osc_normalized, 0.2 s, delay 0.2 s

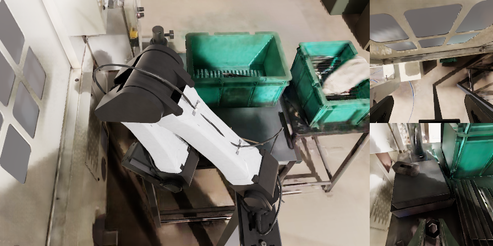R 190 -410 75, -2 -89 -45, -100 3 -2, 18. L 272 232 471, 49 -1 -87, -1 -100 0, 92. Camera 157 5 776, -1 -54 -84, -100 0 1

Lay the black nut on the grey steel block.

[0.005, -0.067, 0.025, -0.017, -0.001, -0.029, 0.86, 0.000, 0.000, 0.000, 0.000, 0.000, 0.000, -1.00]
